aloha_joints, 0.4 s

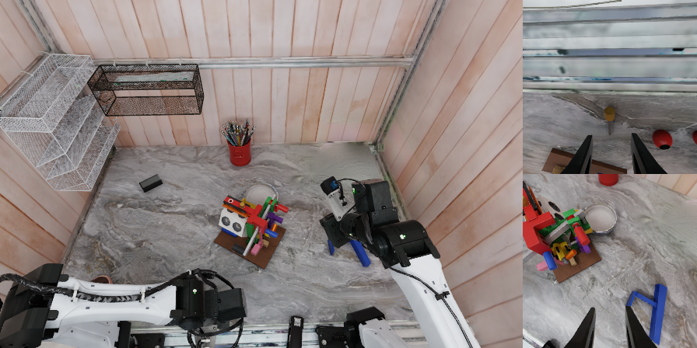R joints 12 49 63 -59 -10 -13, 234 -229 241, 59 32 -74, 49 -87 1, 26. L joints -82 81 51 -52 -10 99, 65 65 56, 17 -7 -98, 3 100 -6, 35. Camera -115 -55 858, 63 -1 -77, -3 -100 -1
[-1.434, 1.418, 0.890, -0.908, -0.171, 1.723, 0.32, 0.217, 0.858, 1.100, -1.023, -0.172, -0.234, 0.24]

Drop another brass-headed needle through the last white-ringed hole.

[-1.422, 1.468, 0.838, -0.787, -0.175, 1.735, 0.33, 0.217, 0.858, 1.100, -1.023, -0.172, -0.234, 0.25]
